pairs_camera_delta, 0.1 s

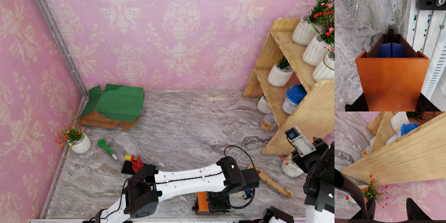R 473 108 662, 38 -38 84, 60 -59 -54, 46. L 168 329 732, -2 64 77, 3 77 -64, 62. Camera 891, 0 -62 -78

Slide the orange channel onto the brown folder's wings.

R: position x=+2 y=-1 z=+0 rotation rx=+0.0 ry=+0.5 rz=+0.1 grip=-1 | L: position x=+5 y=-1 z=+3 rotation rx=+0.8 ry=+0.6 rz=-1.1 grip=-10
